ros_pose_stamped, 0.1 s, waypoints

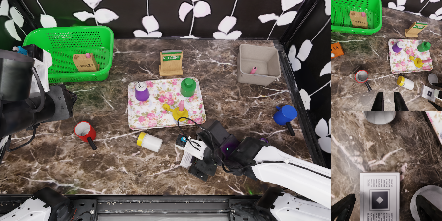R 169 -109 43, 20 37 -91, 92 -40 4, 88. L 238 219 307, 64 -16 -75, 4 -97 24, 16. Camera -3 -2 719, 45 -1 -89, 0 -100 1
right_pose: {position: {x: 0.1686, y: -0.1094, z: 0.0433}, orientation: {x: -0.815, y: -0.538, z: -0.190, w: 0.100}}
right_gripper: {position: 0.0884}
left_pose: {position: {x: 0.2384, y: 0.2191, z: 0.3073}, orientation: {x: 0.934, y: 0.061, z: 0.336, w: 0.107}}
left_gripper: {position: 0.0158}

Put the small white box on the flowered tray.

right_pose: {position: {x: 0.1578, y: -0.1124, z: 0.0437}, orientation: {x: -0.810, y: -0.546, z: -0.179, w: 0.121}}
right_gripper: {position: 0.0892}
left_pose: {position: {x: 0.2389, y: 0.2190, z: 0.3074}, orientation: {x: 0.934, y: 0.056, z: 0.335, w: 0.109}}
left_gripper: {position: 0.0159}
